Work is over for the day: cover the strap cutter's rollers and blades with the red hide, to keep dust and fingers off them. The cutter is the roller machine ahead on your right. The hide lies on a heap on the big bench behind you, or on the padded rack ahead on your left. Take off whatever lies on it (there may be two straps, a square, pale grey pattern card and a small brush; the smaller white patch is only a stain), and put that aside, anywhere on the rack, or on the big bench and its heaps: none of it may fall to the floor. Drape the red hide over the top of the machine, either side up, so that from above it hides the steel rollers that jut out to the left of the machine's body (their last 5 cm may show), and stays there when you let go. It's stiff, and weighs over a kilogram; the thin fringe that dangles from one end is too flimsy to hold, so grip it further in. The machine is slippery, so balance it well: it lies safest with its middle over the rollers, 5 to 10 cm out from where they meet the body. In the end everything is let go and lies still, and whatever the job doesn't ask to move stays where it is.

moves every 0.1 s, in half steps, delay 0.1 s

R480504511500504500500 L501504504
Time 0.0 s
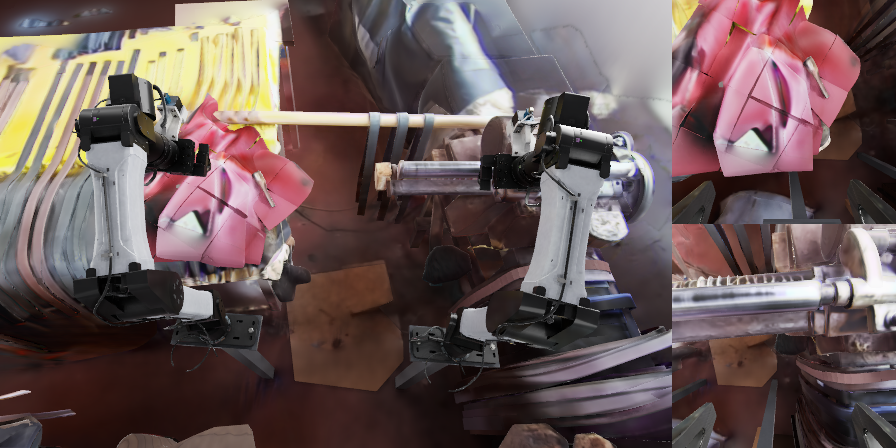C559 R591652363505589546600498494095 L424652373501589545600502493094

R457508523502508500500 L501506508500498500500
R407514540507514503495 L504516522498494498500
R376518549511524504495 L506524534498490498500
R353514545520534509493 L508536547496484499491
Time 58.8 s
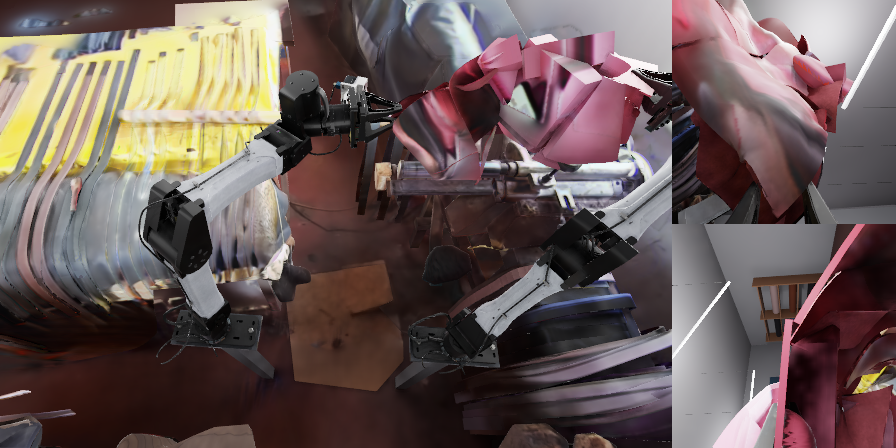C559 R636605389446501584495600495008 L534625383600497508496400501031

R536510510495524497494
R536510510493524497494
R534508511495524497494
R534506511495524497494
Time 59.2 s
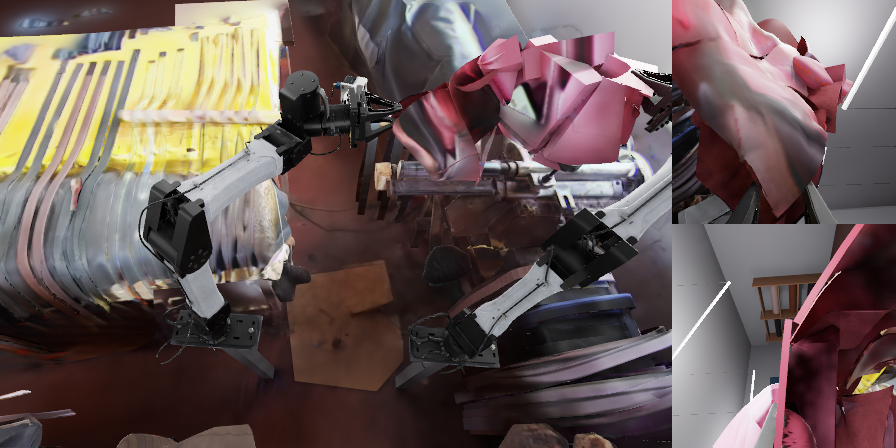C559 R636606389446501584495600495008 L534625383600497508497400501031

R534508511495524497494
R534506511495524497494
R534506511495524497494
R534504511495524497494
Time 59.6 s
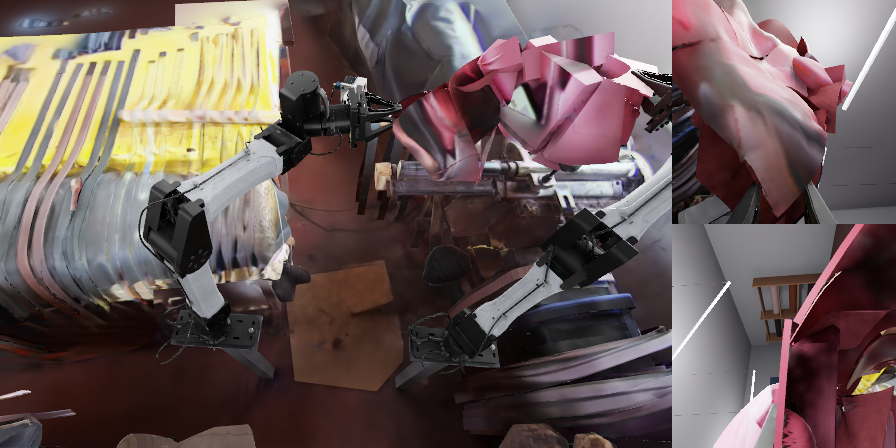C559 R636606389446501584494600495008 L534625383600497508497400501031

R531506501495526497494 L500500500500506500490
R529506491495528497494 L500500502500508500490
R527506467493534495494 L501500506500516498490
R524502447495538493494 L502498510499524496490
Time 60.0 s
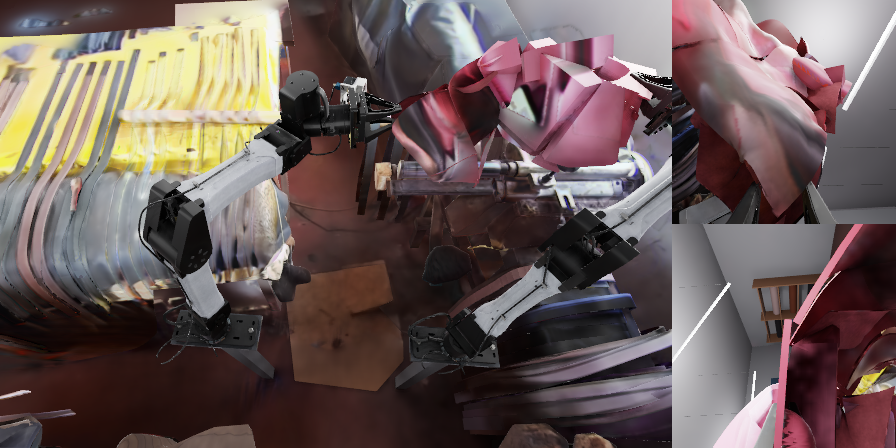C559 R636607387447501585493600495008 L534625383600497507497400502031

R524504435493542493494 L503500516499528494490
R521510432493544495494 L506504521499530494490
R519518442493538495494 L505510519499528494490
R518526450493534495494 L503516520499526494490
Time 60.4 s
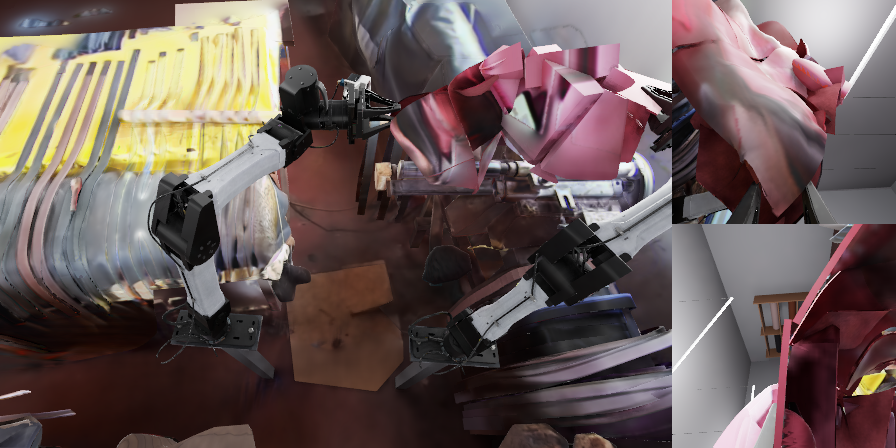C559 R636606375460503592493600494008 L534626385600496494496400505031

R519534466495526495494 L500524514501520494490
R519544479493520495494 L500530512503516495490
R521554490493516495494 L500538510503512495490
R520558497495512495494 L499548508505508495490
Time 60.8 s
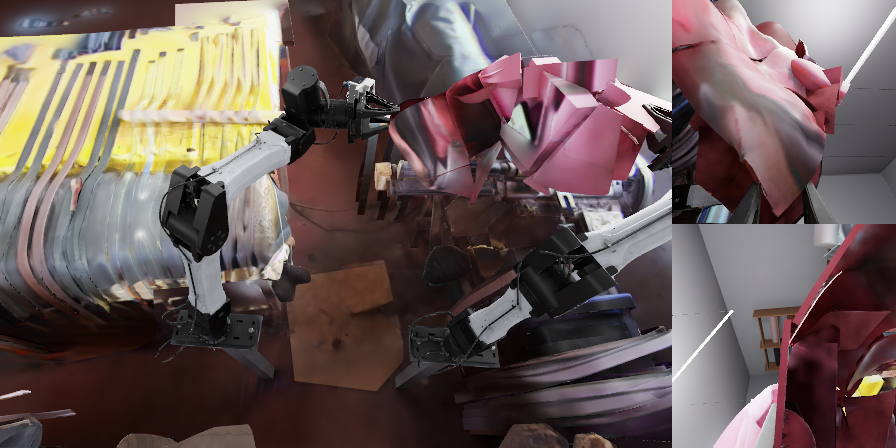C559 R636610370466504594494600494008 L534630386599494487495400507030

R520566499495512495494 L499556508505508493490
R518562499497512492494 L499558508507508493490
R516554497496510490494 L499556508509508492490
R513548496498508490494 L497552505511506492490
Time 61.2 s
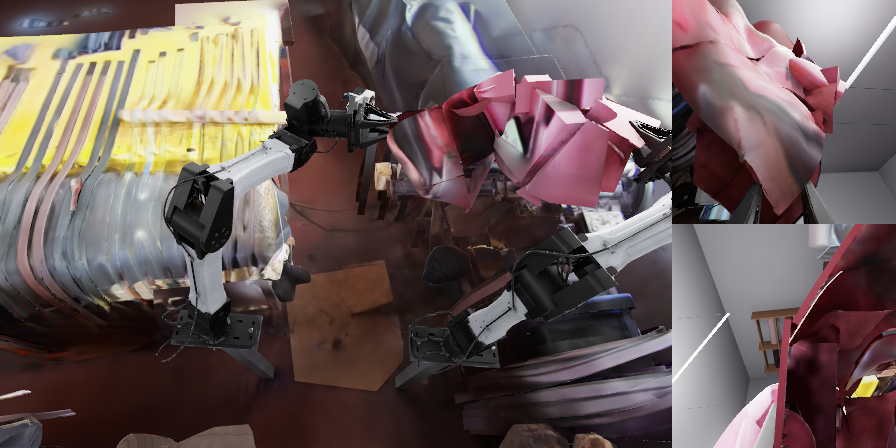C559 R636620369467505594492599492008 L535638386599493486494401509030

R513546496498508490494 L496548503511506492490
R511552494498508490494 L496550503511508492490
R512546496498506490494 L496546503511508492490
R510538496500504490494 L496540503511508494490
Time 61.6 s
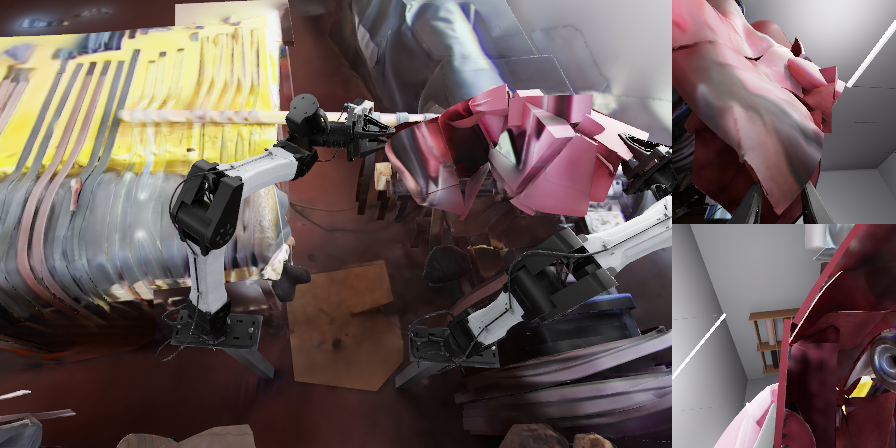C559 R636627369467506594493599491008 L535646386599491485493401509029

R508524497500504490494 L496526499513506494490
R505520495501502492494 L496520499511506494490
R505512495501502492494 L496514499511506494490
R506510497501504492494 L496512499511506494490
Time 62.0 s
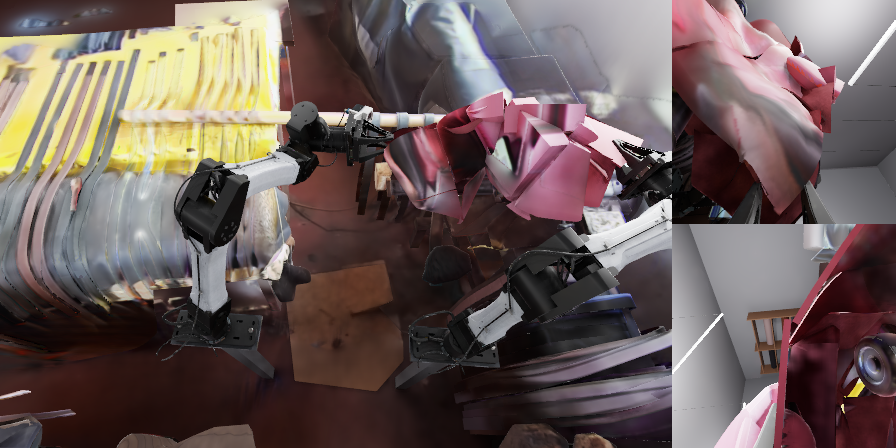C559 R636629368467506594494599492008 L534648386598491485492401508029

R508508497499504494494 L498510498510506496490
R508508499499504494494 L498508500510506496490
R508506499499504494494 L498508500510506496490
R506506499499504494494 L498508500510506496490
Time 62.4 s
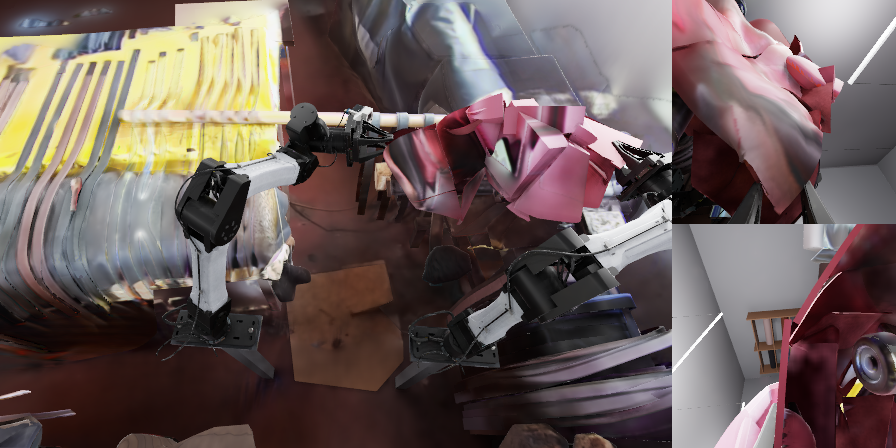C559 R636629368467506594495599492008 L534648386598490484491401507029

R508506499499504494494 L498508500510506496490
R508506499499504494494 L498508500510506496490
R506508501499504494494 L500512500508506497490
R506512501499502494494 L500514500508504497490
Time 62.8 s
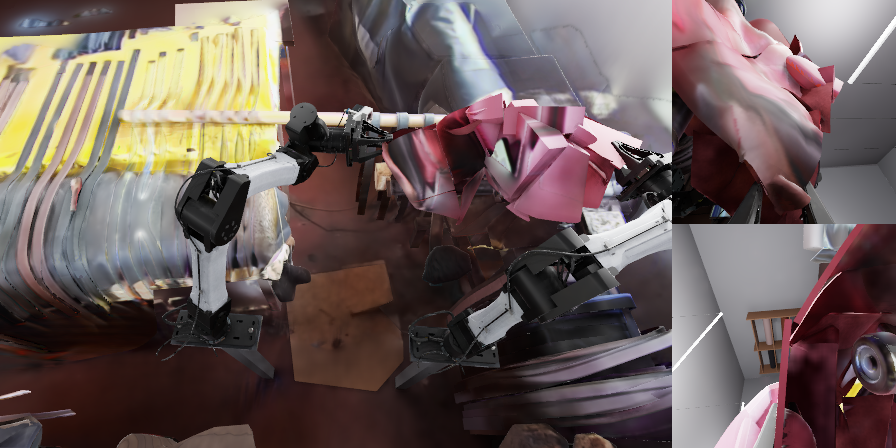C559 R636630368467506594495600492008 L534648386598490484491401507029

R505520503499502494494 L502522500510504496490
R505528503499502492494 L504532499509504494490
R503538506499502492494 L506538501509504494490
R501542508499502492494 L508542501509504494490
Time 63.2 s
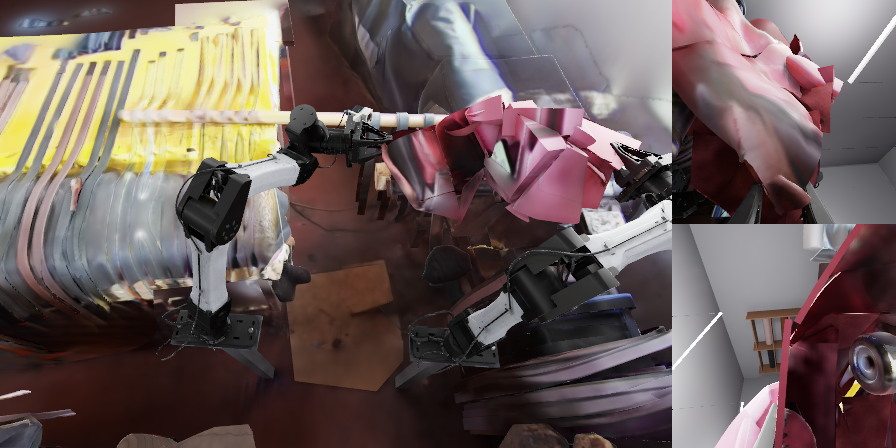C559 R636631368467506594496600492008 L534650386598489484490401506029

R502544512497502492494 L508540501509504494490
R500542514497500492494 L511538502507502495490
R500544524495498495494 L512540502507500495490
R499548533493496495494 L512544502505498495490
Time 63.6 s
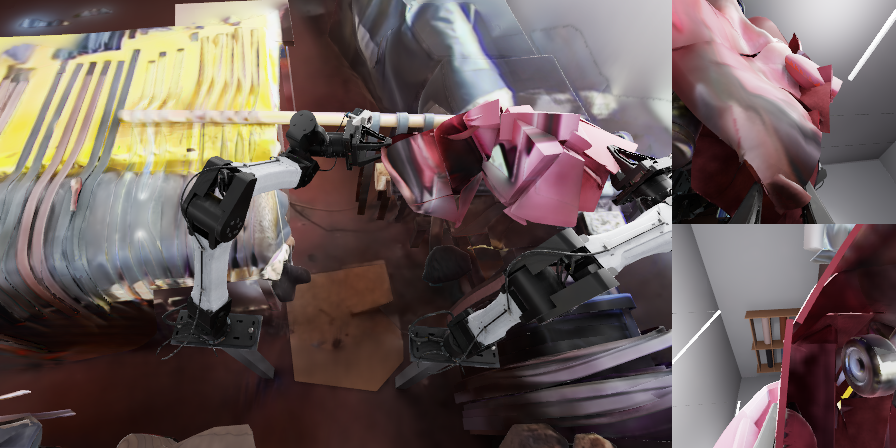C559 R636632368467506594498600493008 L534652387598488484488401504028

R497552545493494495494 L514544502504496497490
R499556555493490495494 L517544503502494498490
R502558560491490497494 L519544503500494498490
R503560564490488500494 L521544505500494498490
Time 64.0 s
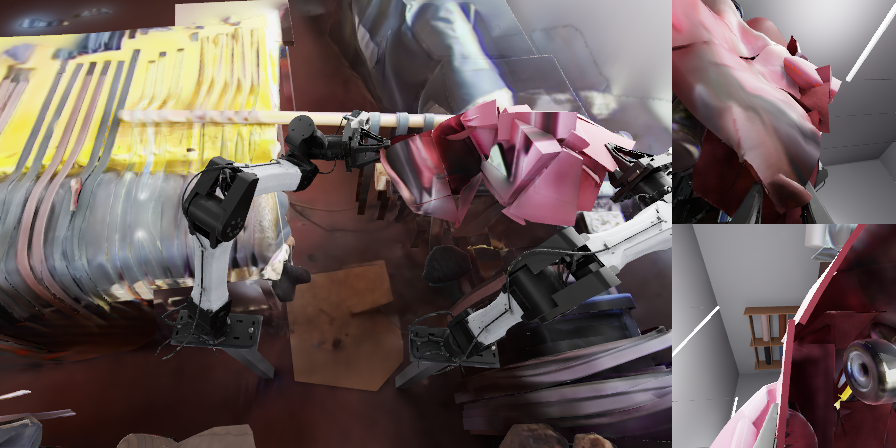C559 R635633371463506593500600494008 L533654387598486486486401503028

R500560559490490500494 L523544502500494500490
R499562555490492500494 L522542500
R497564545490494500494 L524542498500496500490
R496560539490496500494 L524540498
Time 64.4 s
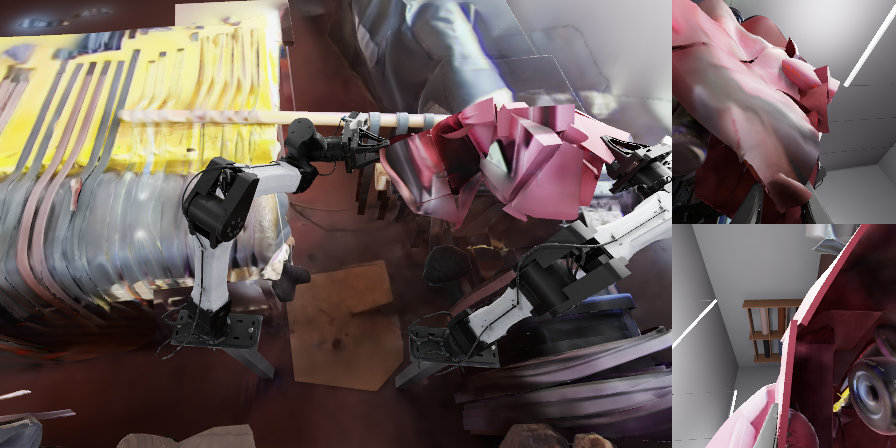C559 R635633375460506591501600494008 L533654388598485489486401504027

R496560537490496502494 L524540496
R497560533490496502494 L524538496
R497558533490496502494 L524538496
R497558531490496502494 L520536501
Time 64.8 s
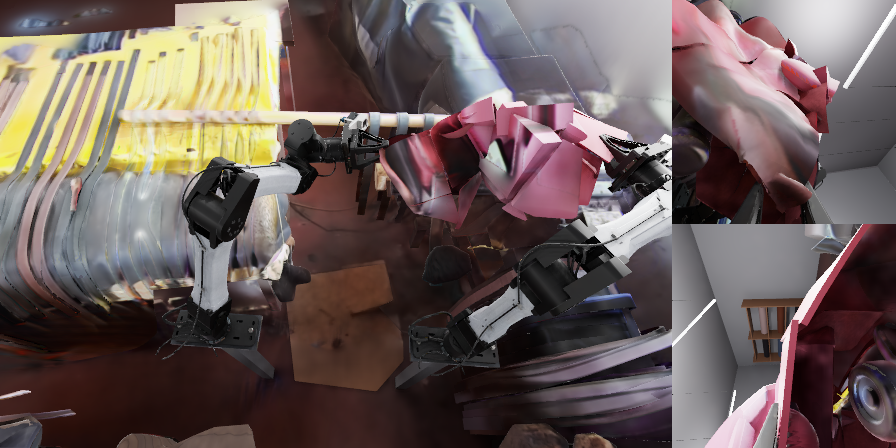C559 R636633376460507591501600493008 L533655388598485491485401503027

R495558531490496502494 L518534499
R494554525492496501494 L514528498
R493554521492496501494 L512526496
R493552521492496503494 L511524494497502507490
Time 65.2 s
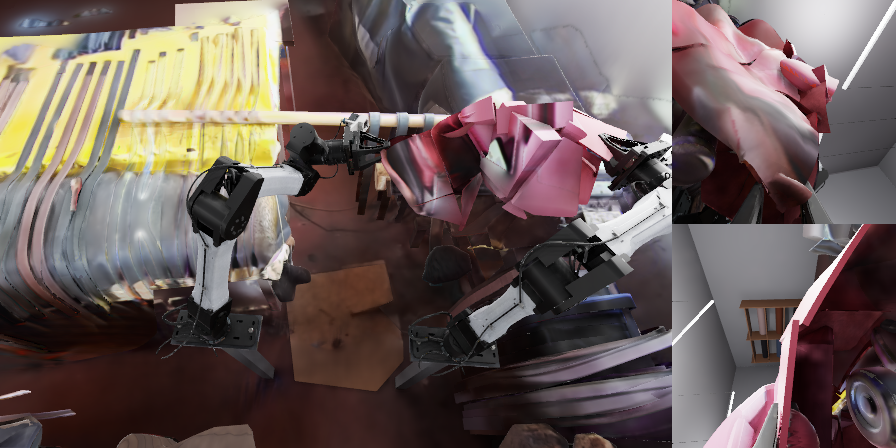C559 R636634377460508591502600492008 L534656389598483492484401502027

R493552521492496503494 L511524494497502507490
R493552521492496503494 L511524494497502507490
R493552521492496503494 L511522494497502507490
R491552522492494503494 L511522494497504507490
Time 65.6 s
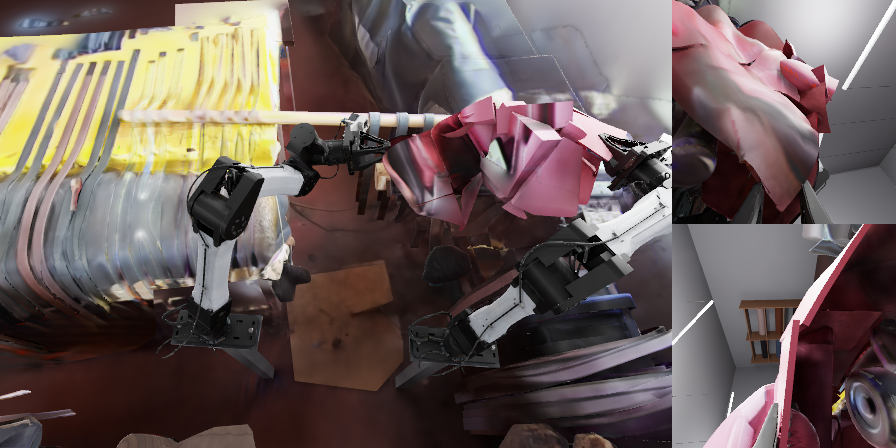C559 R636634377460508591502600492008 L534656389598483492483401501027

R491552520494494503494 L511522494497504507490
R491550520494494503494 L511522492495504507490
R491550520494494503494 L511522492495504507490
R491550520494494503494 L509522494495504507490
